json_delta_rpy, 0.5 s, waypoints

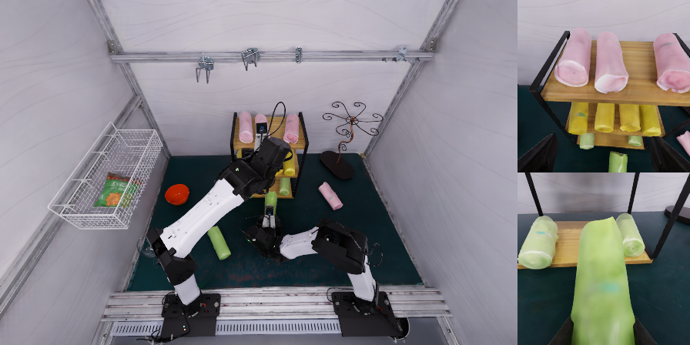R 325 12 72, 95 -11 -30, -11 -99 0, 40. L 374 48 410, 93 1 -38, 2 -100 1, 79. Camera -133 60 892, 65 0 -76, -1 -100 -1

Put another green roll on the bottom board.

{"right": {"position": {"x": 99.9, "y": -15.7, "z": 5.0}, "rotation": {"roll": 0.3, "pitch": -1.1, "yaw": -2.0}, "grip": 0.00}, "left": {"position": {"x": -35.7, "y": 26.9, "z": -57.5}, "rotation": {"roll": 4.1, "pitch": 3.1, "yaw": 6.4}, "grip": 0.87}}
